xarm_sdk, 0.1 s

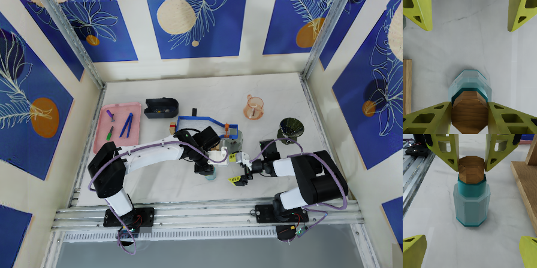R 171 -112 56, 2 95 -31, 100 -2 0, 79. L 171 -32 91, 0 -33 -94, -100 2 -1, 28. Camera -177 -33 935, 52 4 -86, -1 -100 -5
right.set_servo_cartesian([171.2, -111.9, 56.5, 179.2, -72.0, 89.8])
right.set_gripper_position(725)
left.set_servo_cartesian([171.0, -31.6, 91.3, -179.5, -19.5, -91.3])
left.set_gripper_position(251)

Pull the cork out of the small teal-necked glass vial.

right.set_servo_cartesian([171.1, -111.9, 56.3, 179.4, -72.0, 89.6])
right.set_gripper_position(727)
left.set_servo_cartesian([173.0, -33.7, 91.2, -179.7, -20.2, -90.8])
left.set_gripper_position(148)
